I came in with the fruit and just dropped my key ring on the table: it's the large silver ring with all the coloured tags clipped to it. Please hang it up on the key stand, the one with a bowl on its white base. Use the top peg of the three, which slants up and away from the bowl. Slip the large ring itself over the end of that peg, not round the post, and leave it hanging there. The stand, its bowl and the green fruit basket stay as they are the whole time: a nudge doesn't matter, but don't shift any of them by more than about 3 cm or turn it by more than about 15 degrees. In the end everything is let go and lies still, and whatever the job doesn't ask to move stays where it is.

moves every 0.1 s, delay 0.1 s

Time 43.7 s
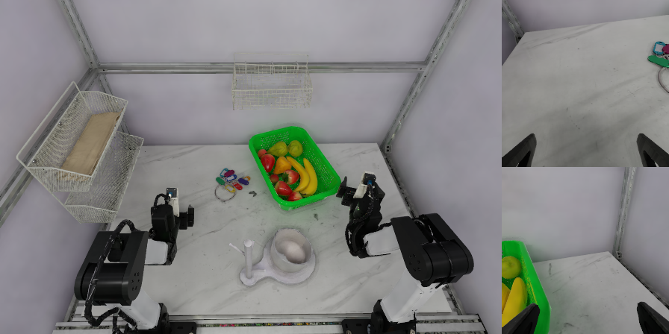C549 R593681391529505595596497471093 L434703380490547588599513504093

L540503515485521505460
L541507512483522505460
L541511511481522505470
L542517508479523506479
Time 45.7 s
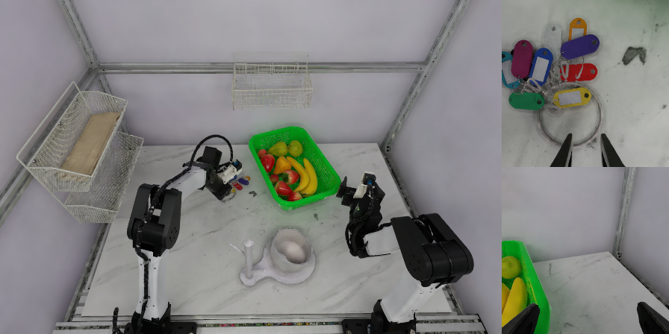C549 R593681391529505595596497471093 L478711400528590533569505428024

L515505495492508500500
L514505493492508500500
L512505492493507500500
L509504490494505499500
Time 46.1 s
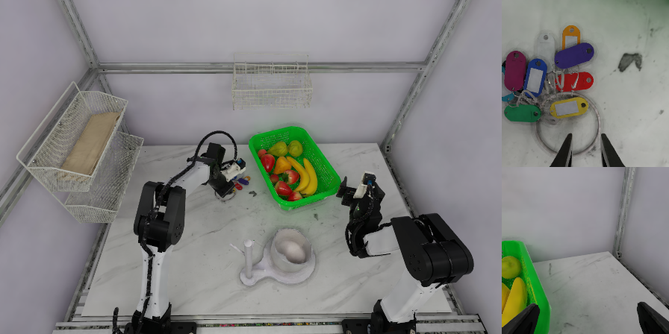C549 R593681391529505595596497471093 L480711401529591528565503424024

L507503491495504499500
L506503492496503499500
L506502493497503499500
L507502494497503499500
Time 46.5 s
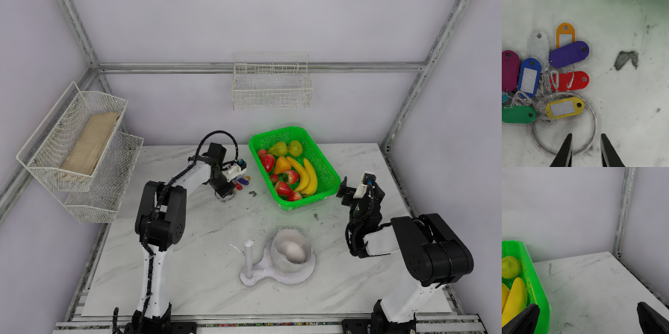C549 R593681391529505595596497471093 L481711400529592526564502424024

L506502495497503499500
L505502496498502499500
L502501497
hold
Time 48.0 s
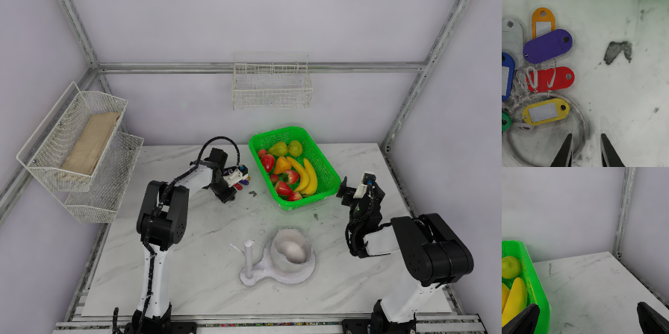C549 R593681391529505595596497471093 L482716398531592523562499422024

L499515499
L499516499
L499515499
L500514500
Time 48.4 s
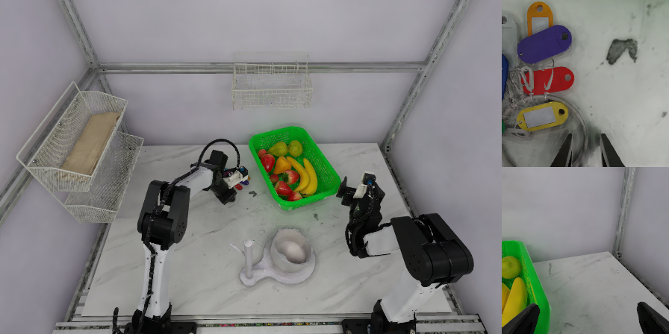C549 R593681391529505595596497471093 L482719398531592523562499422024

L499514498
L498514496
L498514495
L498514495
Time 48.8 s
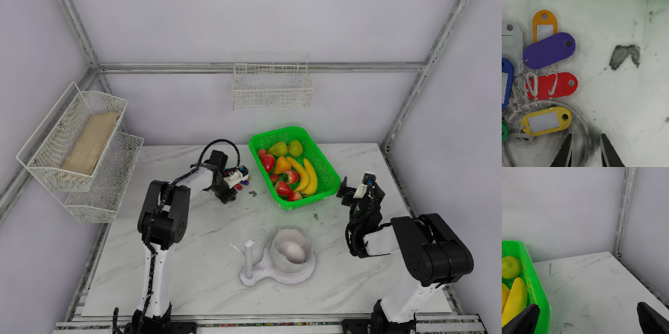C549 R593681391529505595596497471093 L483719399532591525562500422024

L497514494497500501500
L497514494497500501483
L497513494497500501483
L496513493496500502491
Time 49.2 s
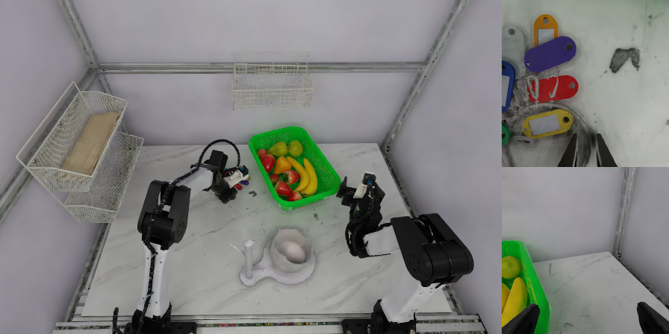C549 R593681391529505595596497471093 L483719400533591526562501422011

L496513492496499502500
L496513492496499502500
L496513492496499502500
L496513491495499502490
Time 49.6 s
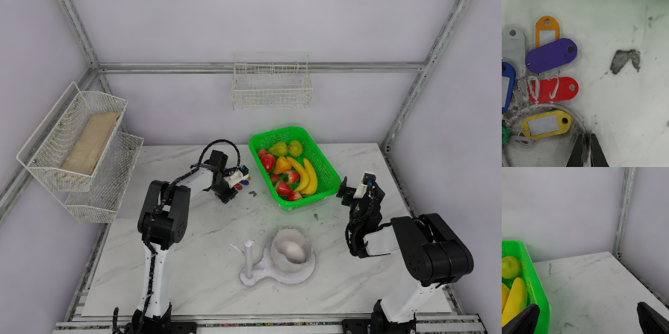C549 R593681391529505595596497471093 L483719400533591527562501422006

L495513491495499502494
L495513491495499502495
L495513491495499502500
L495513491495499503500
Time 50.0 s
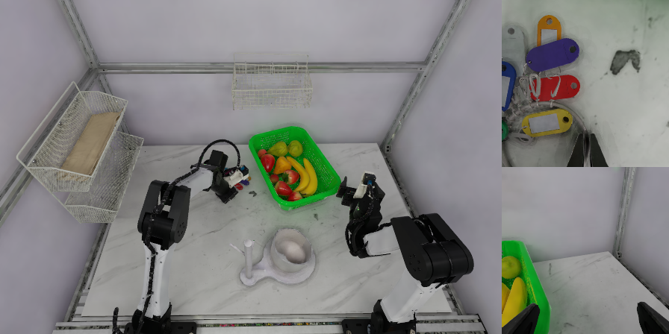C549 R593681391529505595596497471093 L483719400533591527562501421005

L495505491495499503496
L495496491495499502496
L495480491495499502496
L496463492496499502496
L496445494497499502496
L498427499
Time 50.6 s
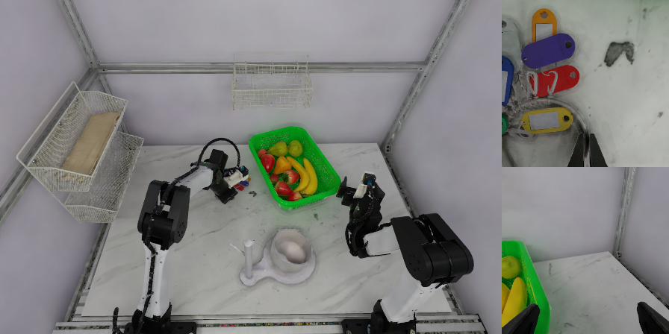C549 R593681391529505595596497471093 L482718397531593521562497422004

L499421505504499500497
L500422506506499499497
L499439502506499499497
L499452501506499499497
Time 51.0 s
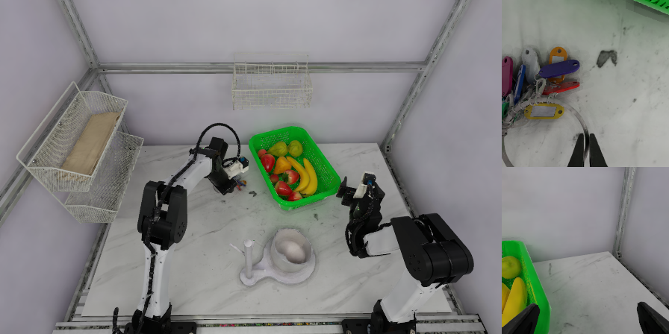C549 R593681391529505595596497471093 L482706398530594517562494422004

L499460502507499499497
L500461505508499499497
L501460508510499498497
L501460509510499498497
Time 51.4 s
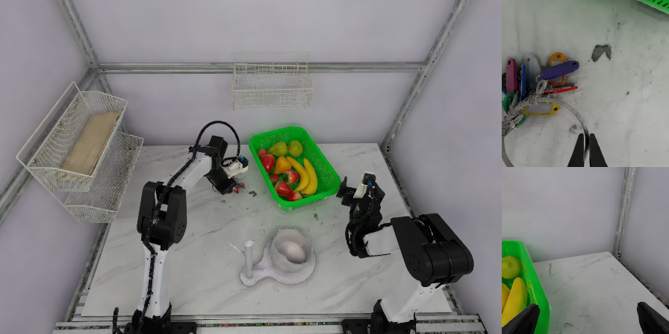C549 R593681391529505595596497471093 L482705395529595514562493422004

L501462510510499498497
L501469509509499499497
L500483506505500499497
L500497502
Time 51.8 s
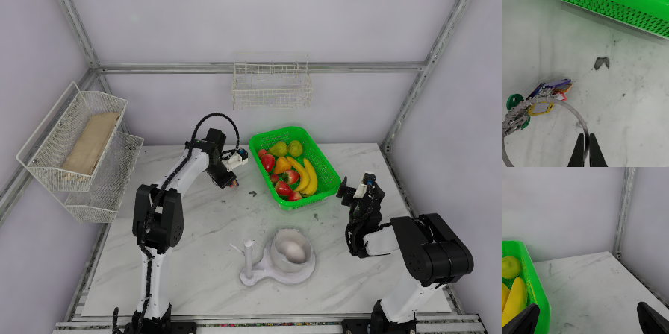C549 R593681391529505595596497471093 L482694398531592522562498422004

L500506501
L500507500
L500507500
L500507500
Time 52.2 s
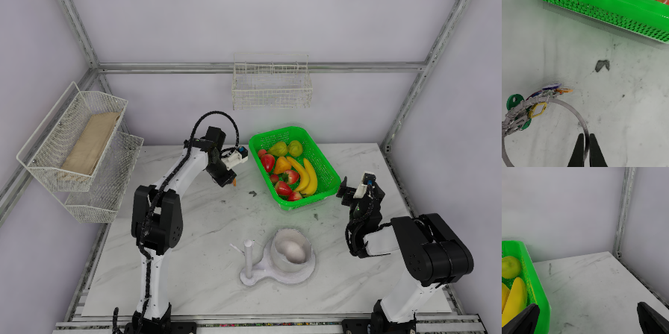C549 R593681391529505595596497471093 L482693398531592524562499422004

L500507500
L500507500
L500507500
L500507500
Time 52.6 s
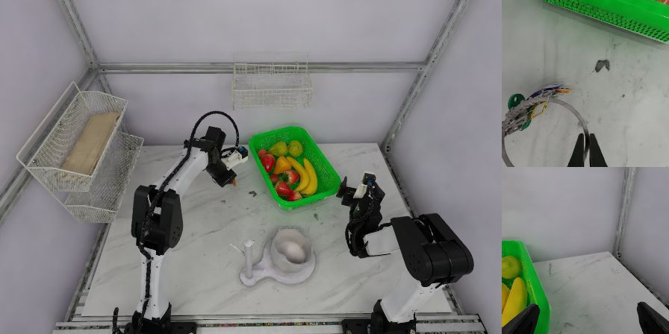C549 R593681391529505595596497471093 L482693398531592524562499422004

L500506500
L500505500
L500503500
hold
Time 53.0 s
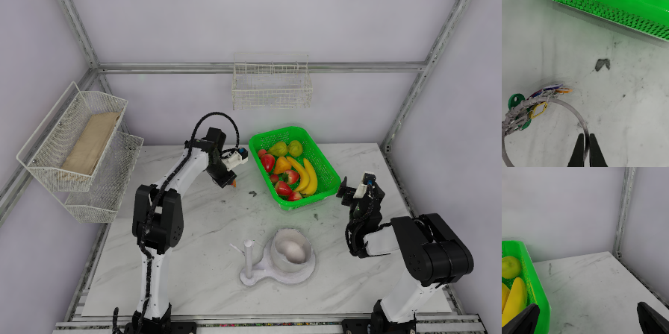C549 R593681391529505595596497471093 L482694398531592523562498422004

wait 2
L499493489497496498497
L499487478494493496497
L498478463490489494497
L498465452488486491497
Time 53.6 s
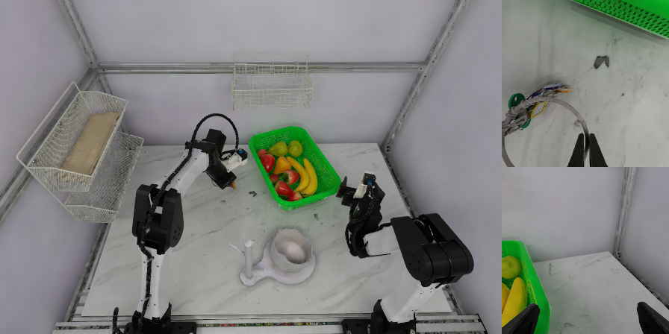C549 R593681391529505595596497471093 L482696396530593520565495424004

L498454449487484489497
L499454449487483488497
L499467459488486490497
L498475457485485490497
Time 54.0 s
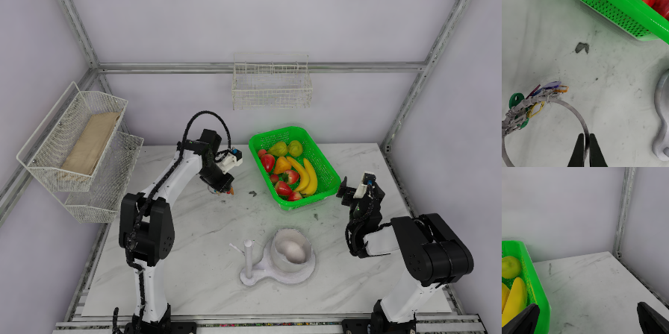C549 R593681391529505595596497471093 L481686384535592515574483435004

L497477455482484489497
L496475452481481488497
L495470452481480487497
L496470454481480486497
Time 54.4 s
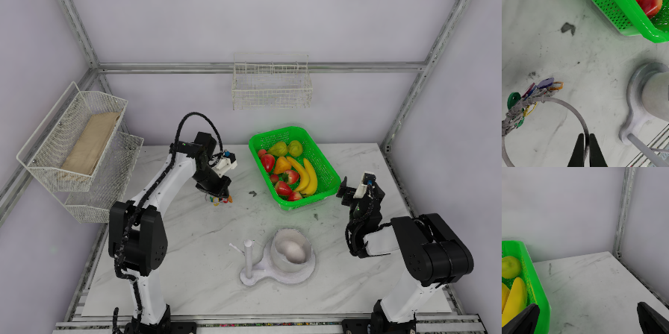C549 R593681391529505595596497471093 L480682374541591508581468451004

L497473456480480486497
L498478457479480486497
L499480458478480486497
L500480460478480486497
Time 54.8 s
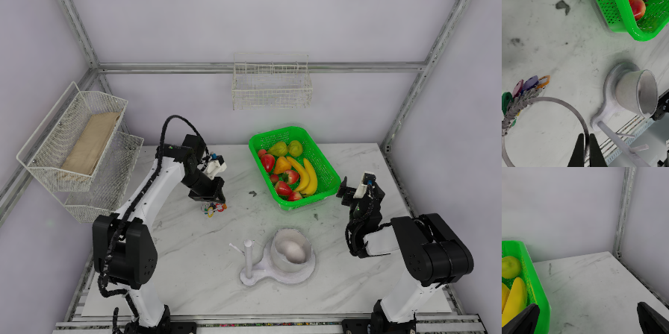C549 R593681391529505595596497471093 L478676364550587503584453474004

L500479462478480486497
L501480463479480485497
L501481464478480485497
L502482465478480485497
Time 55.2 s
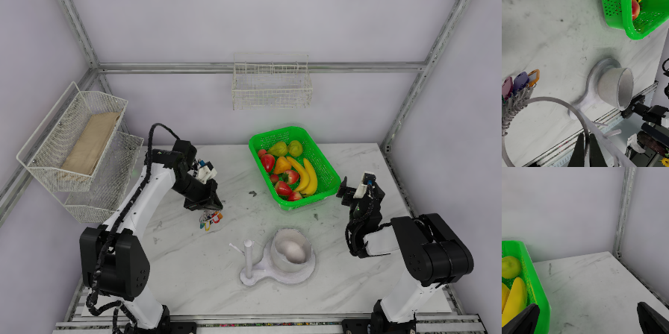C549 R593681391529505595596497471093 L477672356559581500581441500004

L503482467478481485497
L504484468478481485497
L504484470478480484497
L504484471478480484497
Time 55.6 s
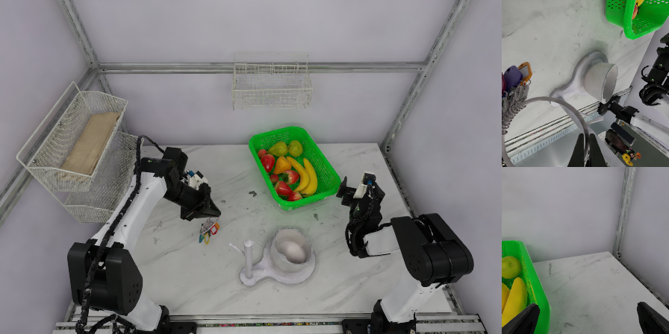C549 R593681391529505595596497471093 L477670349567574499572435526004

L505483473478480484497
L506484476479480484497
L507484477479481484497
L507485478478481483497
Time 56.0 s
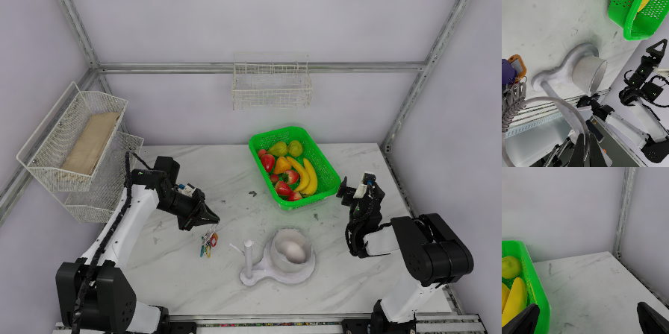C549 R593681391529505595596497471093 L477668343575566502557435550004

L507486480479482484497
L506488483483486486497
L506488485484487487497
L506488486484487487497
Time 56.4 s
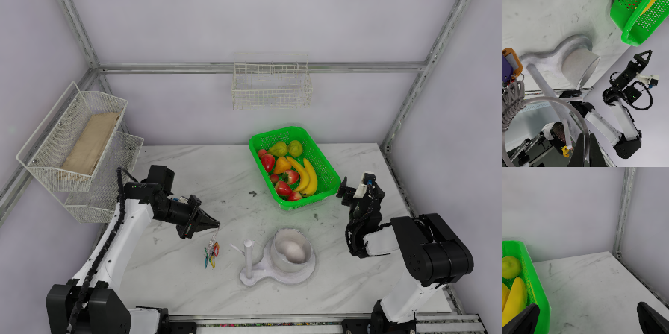C549 R593681391529505595596497471093 L478666339580559506541438567004

L505490486485488488497
L505490486485489488497
L505490486486489488497
L505491488488492489497
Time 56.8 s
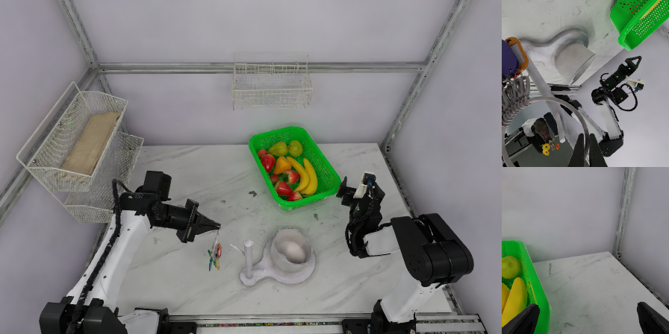C549 R593681391529505595596497471093 L478665337583555511528443577004

L504492490491496491497
L504493493494498493497
L503495493495500494497
L503495492495500494497
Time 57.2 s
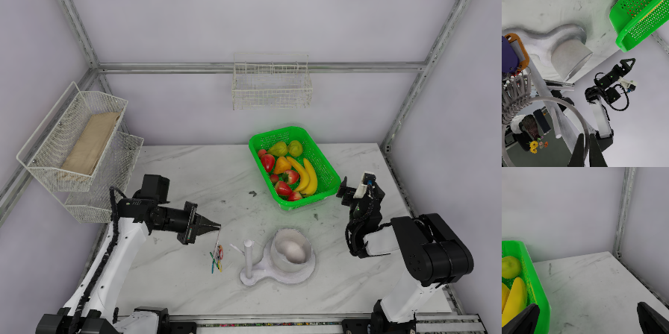C549 R593681391529505595596497471093 L479664336584552513521446581004

L503496491495501495497
L503497492496501496497
L502498493497501497497
L501499495
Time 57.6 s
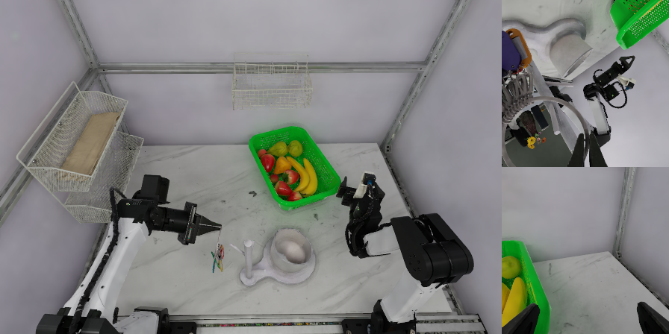C549 R593681391529505595596497471093 L479663335586550512519447583004

L500499496
hold
hold
hold
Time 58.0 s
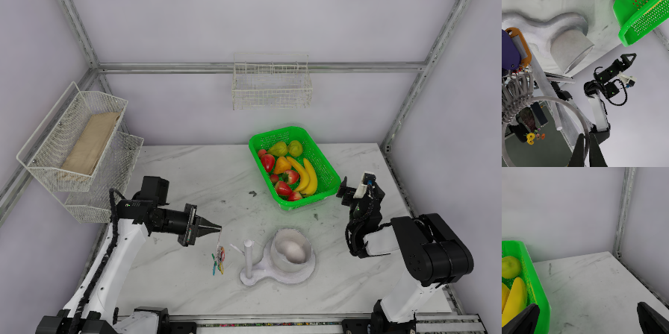C549 R593681391529505595596497471093 L480663334587548511518449584004

hold
hold
L506503502
L512505503500501501497
L518509504
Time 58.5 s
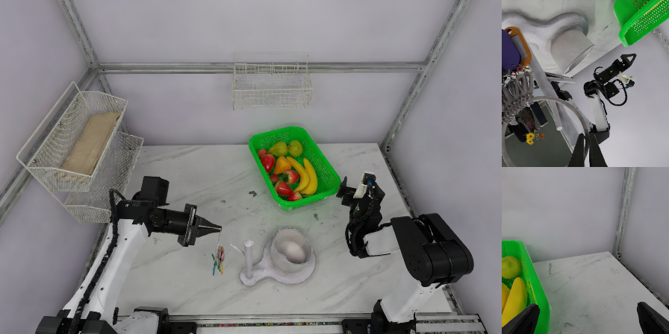C549 R593681391529505595596497471093 L480663334587548510518449584004

L521512505500501503497
L518517506501499503497
L514519508502498504497
L508515509502497504497
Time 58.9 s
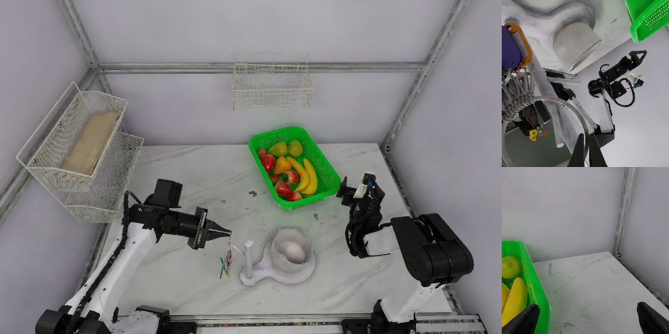C549 R593681391529505595596497471093 L486667332588548505522451585004

L506513510503497503497
L504511509504497503497
L504514507504497503497
L504512506504497503497
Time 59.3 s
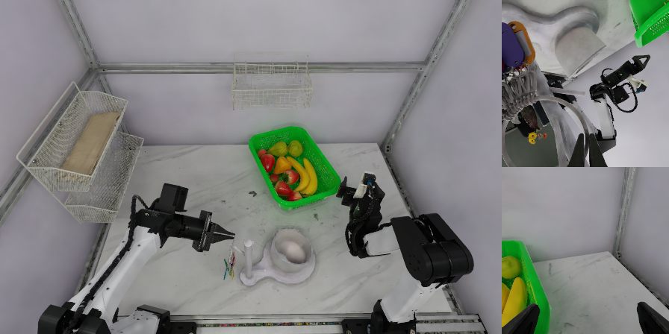C549 R593681391529505595596497471093 L488671332587549505522453585004

L503507507505497502497
L503506508505498502497
L503507508504498502497
L503509506504498503497
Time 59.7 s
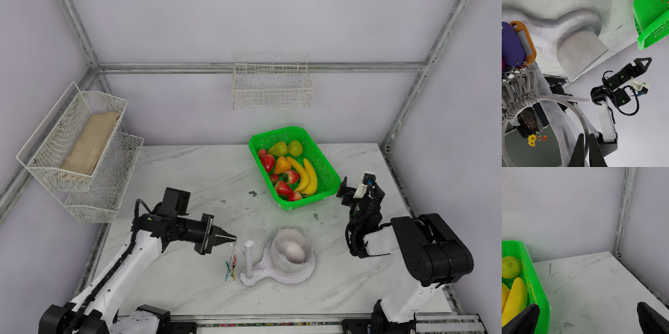C549 R593681391529505595596497471093 L489674332587549506521452585004

L503509506503498503497
L502508506503498503497
L500507507503498503497
L499506506503498503497
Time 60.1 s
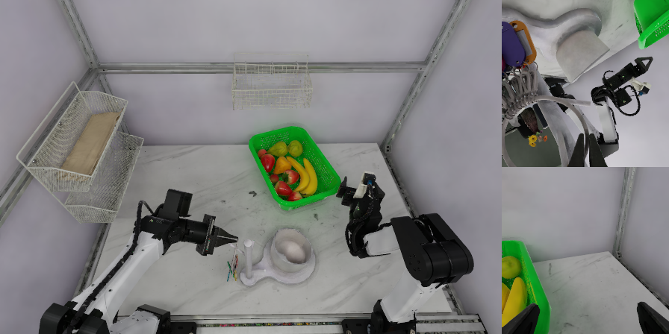C549 R593681391529505595596497471093 L490675332587548506521451585004

L499506506503498503497
L499506506503498504497
L499506506503498504497
L499506505502498504497
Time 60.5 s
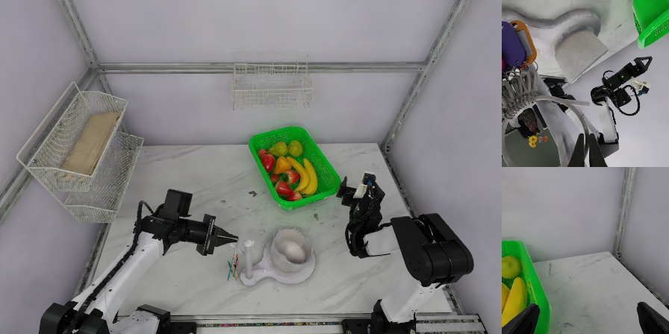C549 R593681391529505595596497471093 L490675332587548506521451584004

L499505505501498503497
L498505504500498502497
L498505502
L498504501
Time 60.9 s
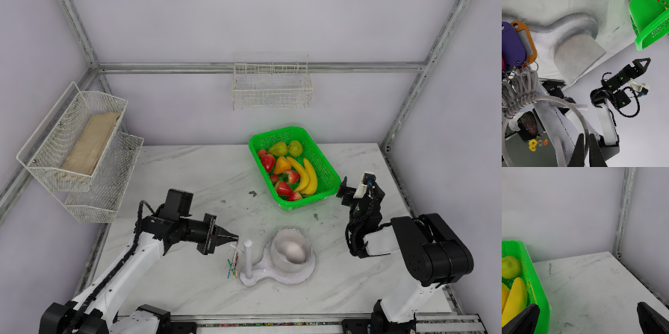C549 R593681391529505595596497471093 L490675333587549508521449584004

L499504501
L499504500
L499503499
L499503499
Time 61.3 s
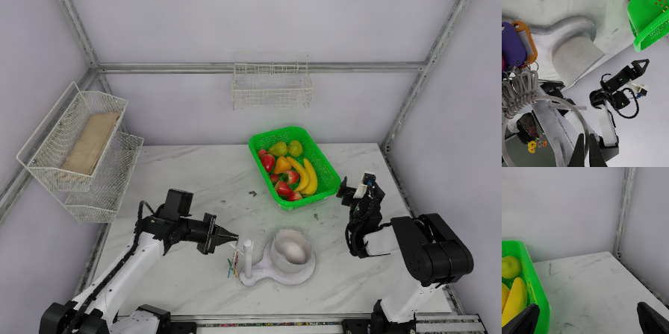C549 R593681391529505595596497471093 L490675333586549509520449584004

L499503499
L499503499
L500503498
L500502498
L500502498
L499502499
L499502499
L500502499
L500502498
L500502499
L499502499500500501514
L499501499500500501513
L500500500500500500510
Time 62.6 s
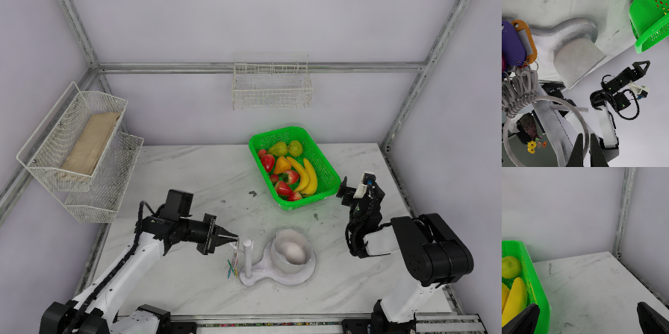C549 R593681391529505595596497471093 L490677333585551508521451585010

L502491503503501498500
L504488503504501497500
L504488503504501497500
L498486504504501497500
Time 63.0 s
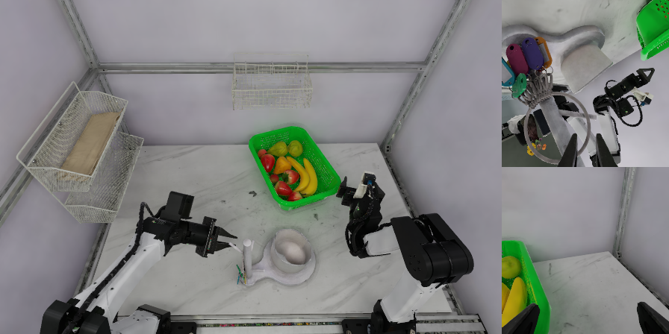C549 R593681391529505595596497471093 L489679332584553508521454586016

L492484503504500497500
L482482502503498497513
L473482500502496497513
L471482497501494497518
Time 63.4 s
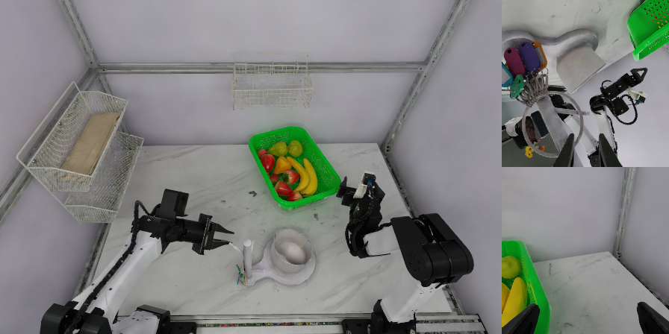C549 R593681391529505595596497471093 L485677335584553512518451585024

L474483494501495497512
L480485492500496497507
L484486493500497497500
L492489493
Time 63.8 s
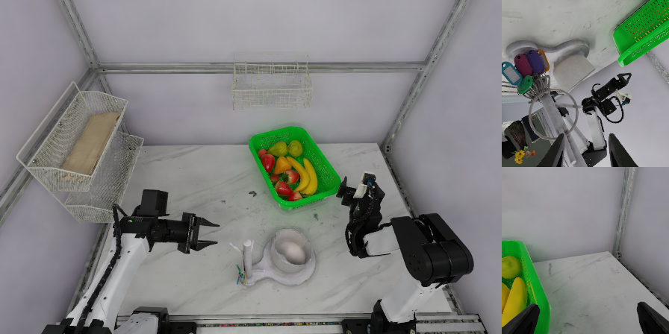C549 R593681391529505595596497471093 L476674335583552521510450586039

L494489494500499497500
L495489494
L493489496501498497500
L493488497501498497500
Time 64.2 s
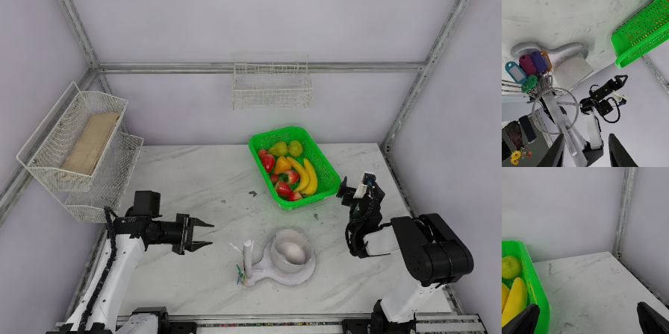C549 R593681391529505595596497471093 L472673335582553523507451587039

L494489496501498497500
L494489496500499497500
L496489496501499497500
L499490497
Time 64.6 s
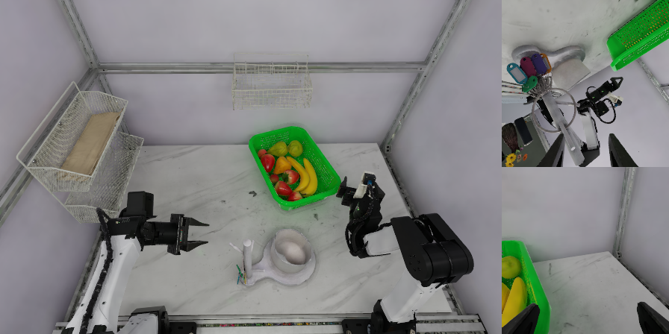C549 R593681391529505595596497471093 L469672335581553526504451587039

L502491496501501497500
L502492496500501497500
L502492497500501497500
L502492497501501497500
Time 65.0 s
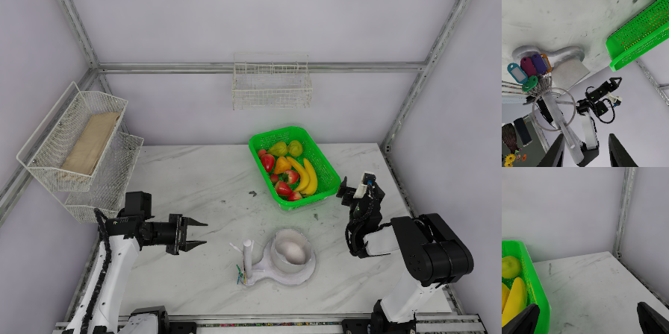C549 R593681391529505595596497471093 L469672335581553526504451587039

L502492498
L502495498
L501497499
hold
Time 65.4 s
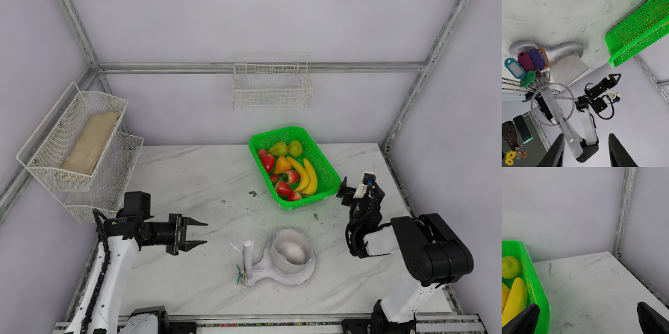C549 R593681391529505595596497471093 L469670334582550526503450586039

hold
hold
hold
hold
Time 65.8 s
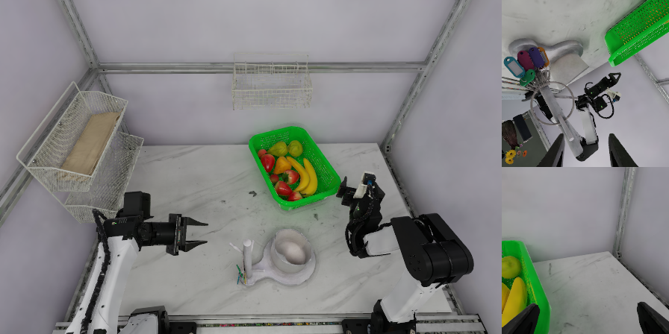C549 R593681391529505595596497471093 L470670334583550526503450586039

hold
hold
hold
hold
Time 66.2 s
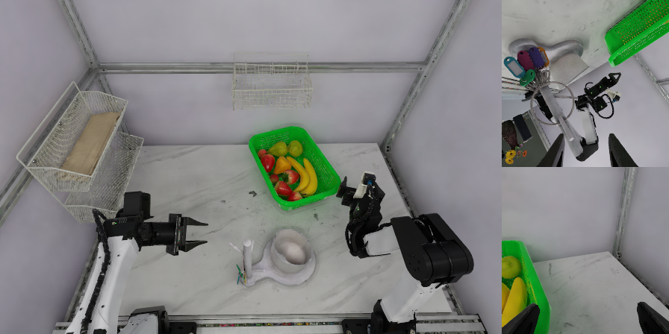C549 R593681391529505595596497471093 L470670334583550526503450586039

hold
hold
hold
hold
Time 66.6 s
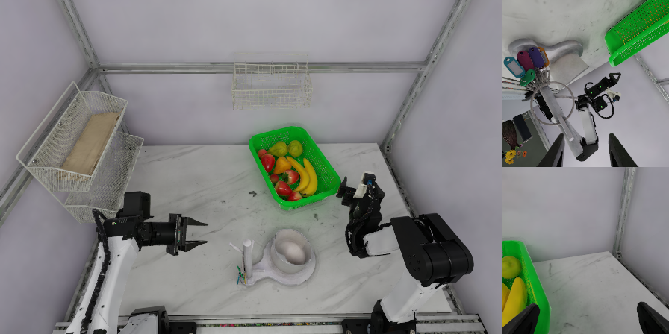C549 R593681391529505595596497471093 L470670334583550526503450586039

done
